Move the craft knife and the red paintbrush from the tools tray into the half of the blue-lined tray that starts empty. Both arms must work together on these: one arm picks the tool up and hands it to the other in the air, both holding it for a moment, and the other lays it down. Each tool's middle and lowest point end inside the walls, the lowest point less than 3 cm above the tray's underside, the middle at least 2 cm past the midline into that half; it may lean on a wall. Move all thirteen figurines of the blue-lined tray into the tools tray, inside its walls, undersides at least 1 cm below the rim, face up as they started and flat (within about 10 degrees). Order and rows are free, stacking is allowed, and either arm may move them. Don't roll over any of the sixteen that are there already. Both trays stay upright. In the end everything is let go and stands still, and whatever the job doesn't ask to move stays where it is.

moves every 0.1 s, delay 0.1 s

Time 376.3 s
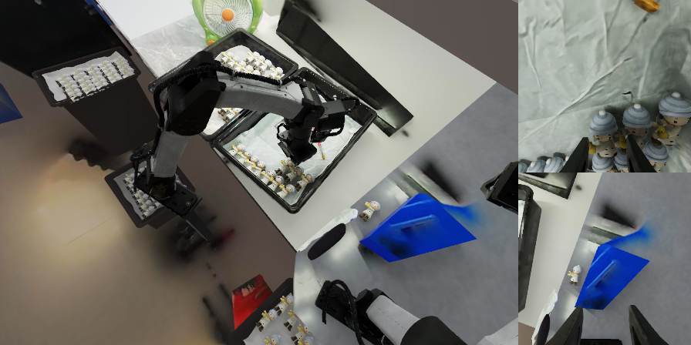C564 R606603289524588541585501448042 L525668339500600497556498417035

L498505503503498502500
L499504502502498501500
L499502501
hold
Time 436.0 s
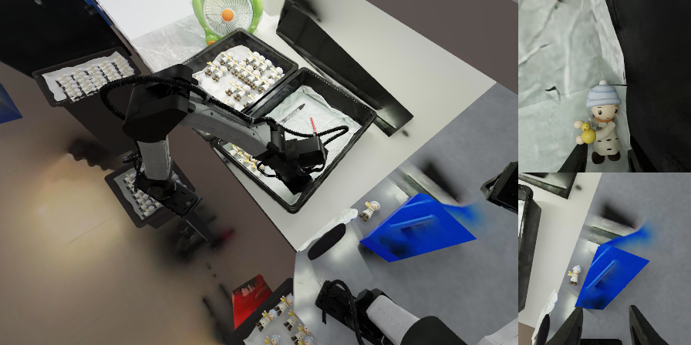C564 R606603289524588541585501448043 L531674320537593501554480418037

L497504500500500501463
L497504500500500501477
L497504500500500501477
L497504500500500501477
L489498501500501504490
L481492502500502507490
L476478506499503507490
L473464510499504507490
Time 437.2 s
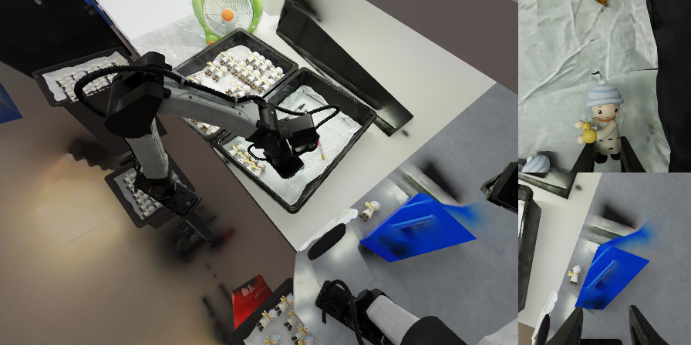C564 R606603289524588541585501448043 L519663333532595502557482420023

L453450548495505502490
L454451546495506501490
L455452547495506500490
L455454548495506499490
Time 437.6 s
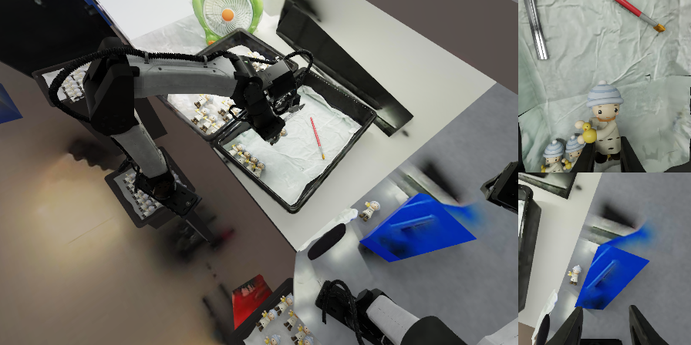C564 R606603289524588541585501448043 L508653351530595501561481423023

L455461550496505498490
L455469550496505498490
L455481550495504499490
L456490551494504500490
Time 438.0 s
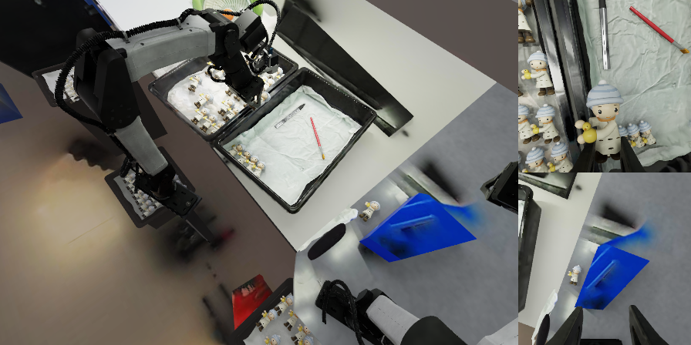C564 R606603289524588541585501448043 L495642374533594504565481426023

L456494552494503500490
L458493554495503499490
L461500558497502497490
L464508560499501496490
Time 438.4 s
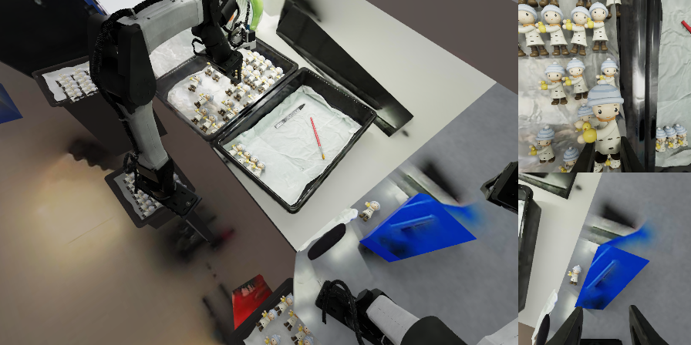C564 R606603289524588541585501448043 L479643398530595504570481431023

L470526550499501496490
L477538541500501496490
L487539525500501496490
L494537518501501495490
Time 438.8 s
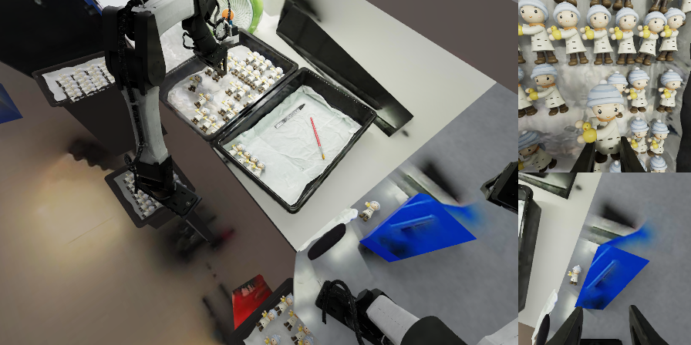C564 R606603289524588541585501448043 L467654415529596504573480435023

L499530505499502496490
L501526500498502496490
L501518495497502496490
L500514491496502496490
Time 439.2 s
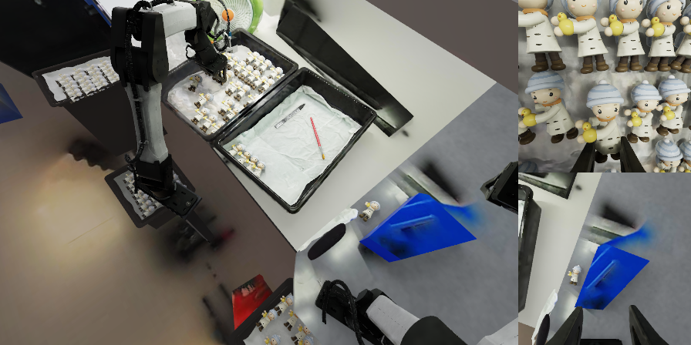C564 R606603289524588541585501448043 L466666417528596503574480436023

L500507492496502496490
L501503494497502496490
L501500495497502496490
L501499495497502496490
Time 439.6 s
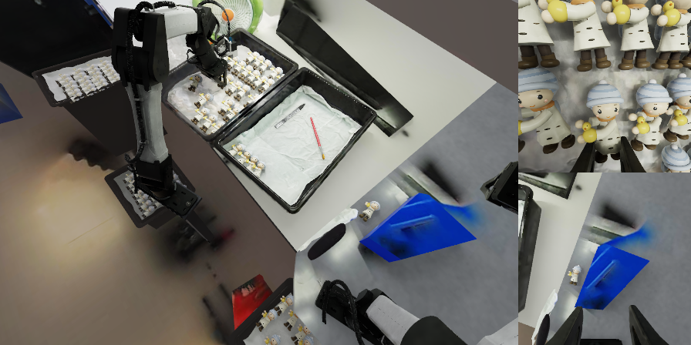C564 R606603289524588541585501448043 L466668417528596502574480436023

L501499494497502496490
L501499494497502496490
L500499494497502497490
L500500495497502498490
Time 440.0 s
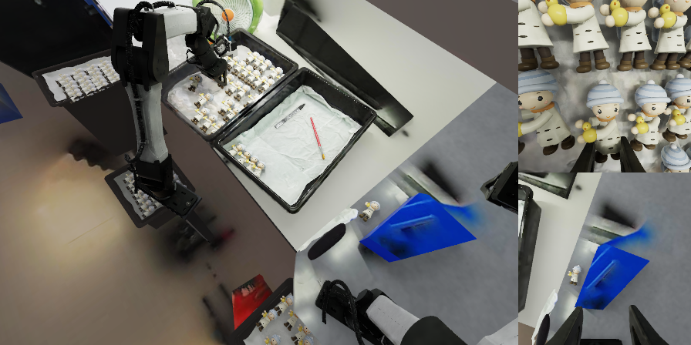C564 R606603289524588541585501448043 L466668417530595502573478435023

L501500496
L500500496
L500498496
L500498497
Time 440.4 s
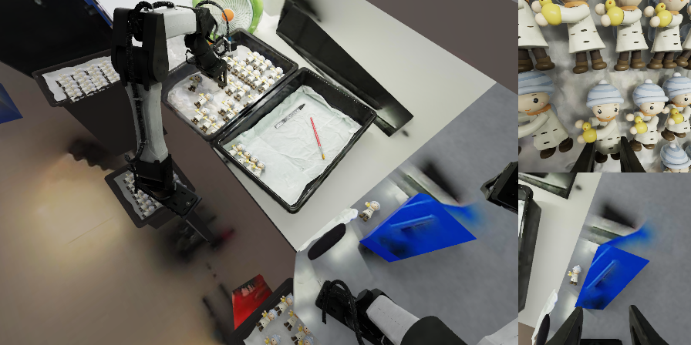C564 R606603289524588541585501448043 L466668416532595501572476434023

L499498497
L499498498
L500499498
L500499499
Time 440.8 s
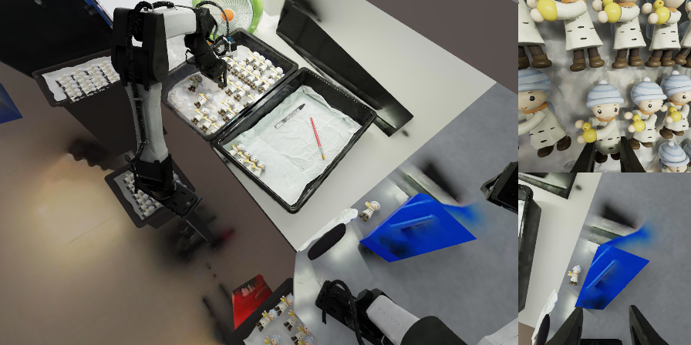C564 R606603289524588541585501448043 L466668415532595499572475435023

hold
hold
hold
L500499502
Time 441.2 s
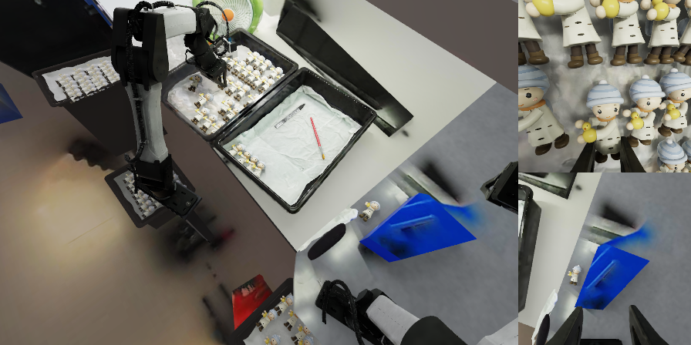C564 R606603289524588541585501448043 L466668415532595499572475435023

L500499502501499500514
L500499502501499500506
L500500502
L500500502
L500500502
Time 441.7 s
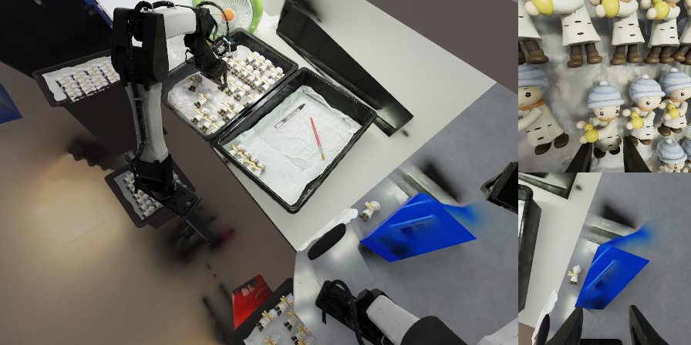C564 R606603289524588541585501448043 L466668415532595499572475435029

L500499502
L500500502
L496492497499500501500
L491484491497501501500
L488472489497499502500
L485460490497497503500
L495451478500496505500
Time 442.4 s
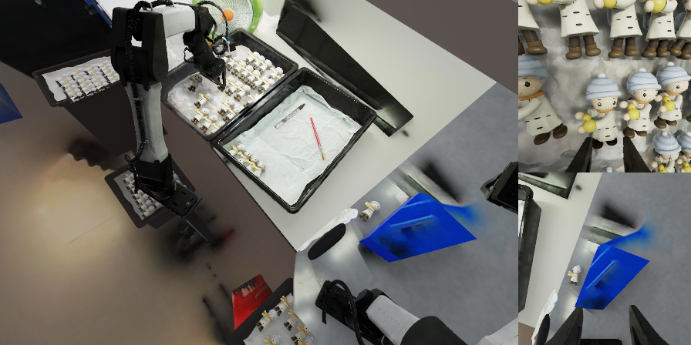C564 R606603289524588541585501448043 L464665413531595495573473437029

L505445464502494508500
L515446446502494509508
L525454433501494510508
L527470428499494511505
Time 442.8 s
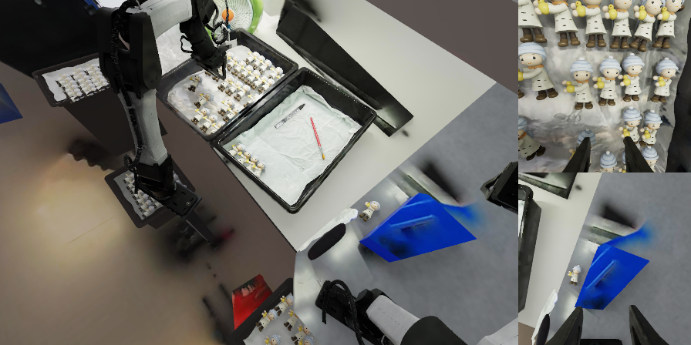C564 R606603289524588541585501448043 L468650405527596501575479438034

L526481429499492512500
L526494431500491511500
L527501432501490510500
L527510434502490509500
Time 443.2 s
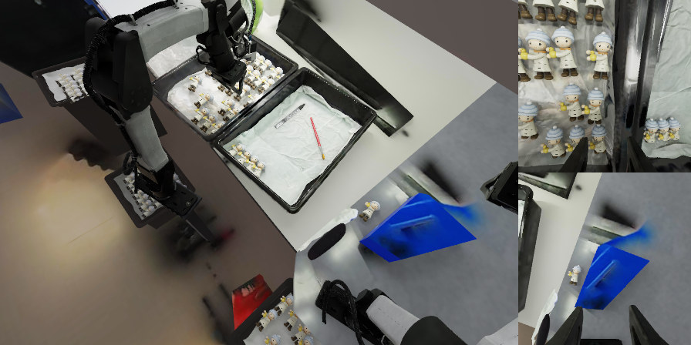C564 R606603289524588541585501448043 L482644382518598500577486438036

L529515438503490508500
L529522440504490507500
L531526443504491506500
L530527446504492505500
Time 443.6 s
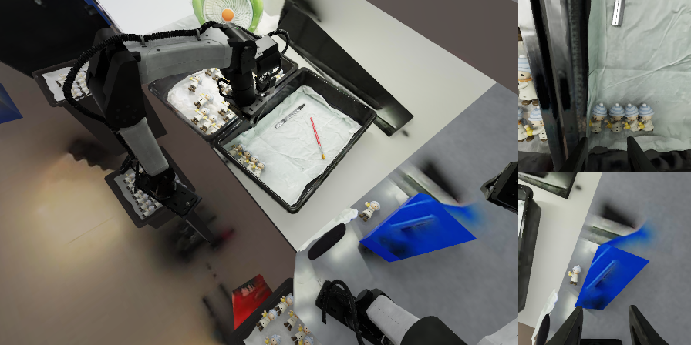C564 R606603289524588541585501448043 L493650357507600497578492438036

L530528449504493504500
L526532459503496504500
L521534467503498504500
L512532484503499502500
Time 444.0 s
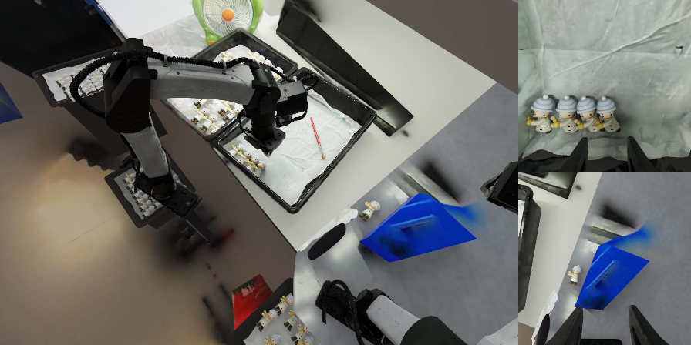C564 R606603289524588541585501448043 L504658338502600497577496437036

L505530496504500501500
L497525503504499502500
L494521504503500503500
L495514505503499502500
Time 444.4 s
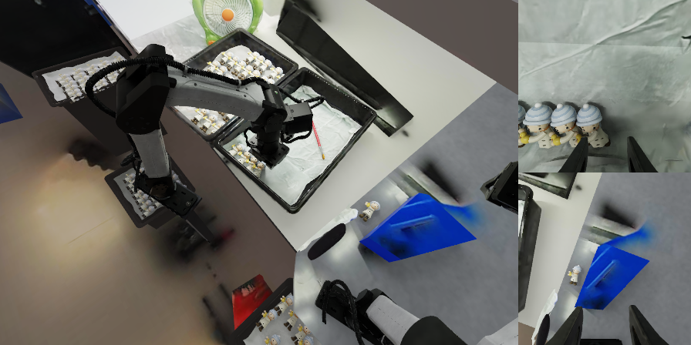C564 R606603289524588541585501448043 L505667334500600496577498436036

L496509505503499502500
L497507505503500501500
L497506505503500501500
L497506504503500502500
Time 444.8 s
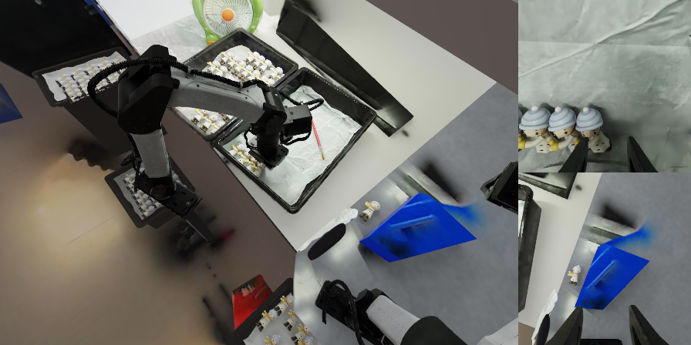C564 R606603289524588541585501448043 L505667334500600496577498436036

L496506504503500502500
L496506504503500502500
L497504503
L499502502
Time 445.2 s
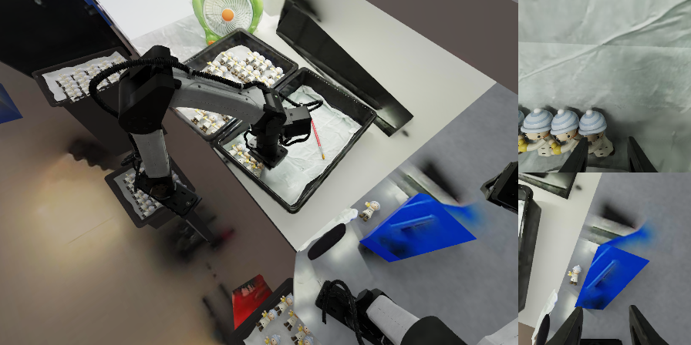C564 R606603289524588541585501448043 L504669335498600498577500436036

hold
hold
hold
hold
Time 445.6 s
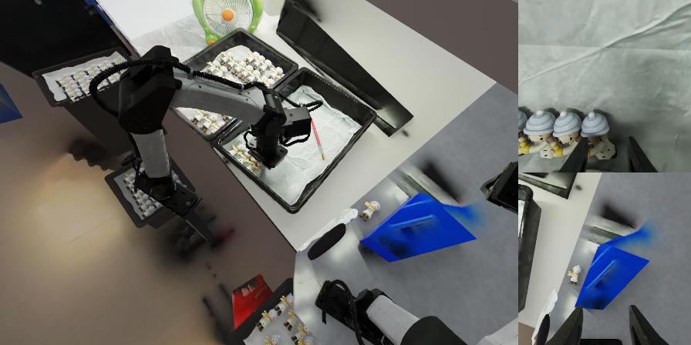C564 R606603289524588541585501448043 L504669335498600500577501436036

L494499497494497506500
L489498494488495511500
L492494497481490516500
L497487501476486517500
L505488506477484514500
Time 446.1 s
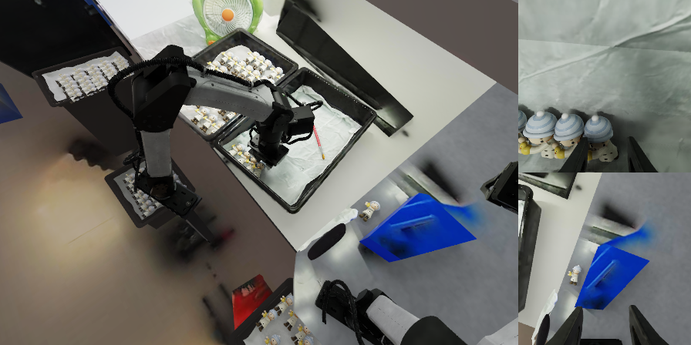C564 R606603289524588541585501448043 L505670338488599489582503442036

L509489507478485511500
L508498503484489506500
L508508500489493503500
L496509490492496503500
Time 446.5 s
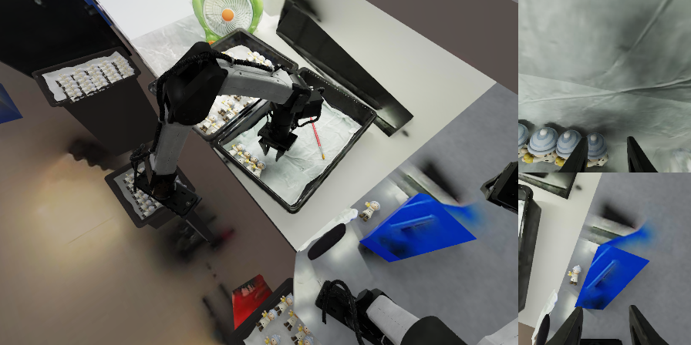C564 R606603289524588541585501448043 L509672343485596476588502452036

L493507486493498503500
L494501488495499502500
L497498490495499501500
L500496492496499499500
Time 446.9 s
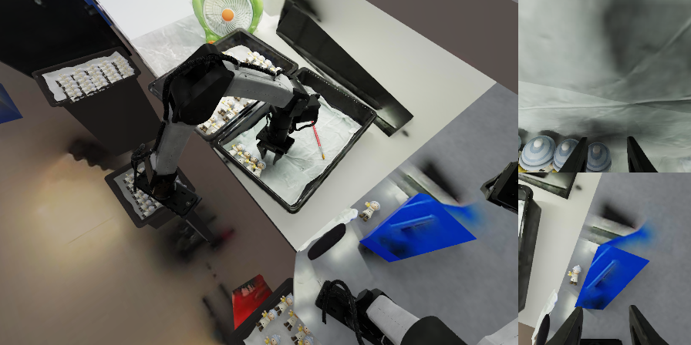C564 R606603289524588541585501448043 L507675342481594473588504453036

L500496492496499499500
L500496493496499500500
L500495493496499500500
L500495493496499500500
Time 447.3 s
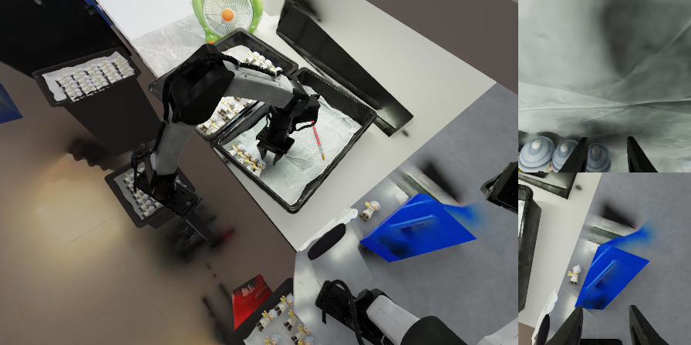C564 R606603289524588541585501448043 L507675341482594472589503454036

L500495495497499500500
L499496496
L498496498
L498496499
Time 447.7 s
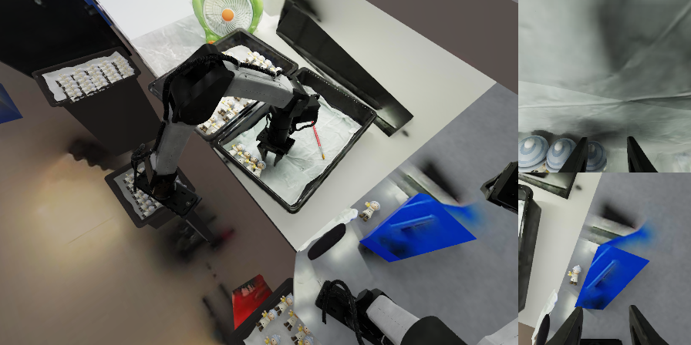C564 R606603289524588541585501448043 L508675340483594470589501455036

L498497499
L499497500
L500497500
L501498501
